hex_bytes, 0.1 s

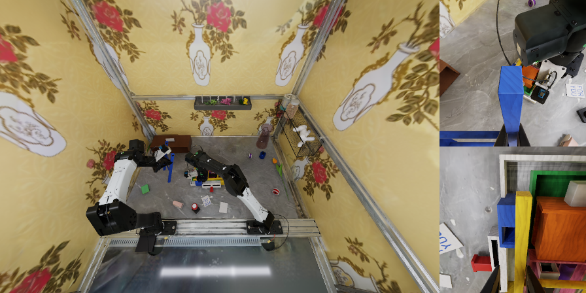R -113 823 410, 5 100 -4, -3 4 100, 27. L -299 640 426, 63 67 39, 53 0 -85, 10. Camera 893, 0 76 65, 100 1 0

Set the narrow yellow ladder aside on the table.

7F87F78348007EE800B9C800800800800800800FFF
